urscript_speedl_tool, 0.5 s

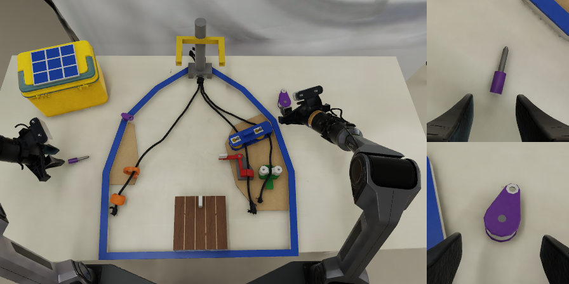R 297 799 505, -23 66 71, 95 1 30, 66. L -408 792 315, 39 89 24, 55 -1 -83, 35. Camera 857, 4 90 42, 100 -5 0

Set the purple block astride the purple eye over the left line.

speedl(in_tool([-0.003, 0.000, 0.062, 0.00, 0.00, 0.00]), a=5) # right
rq_move(84) # right
speedl(in_tool([0.005, 0.007, 0.060, 0.00, -0.01, 0.01]), a=5) # left
rq_move(162) # left
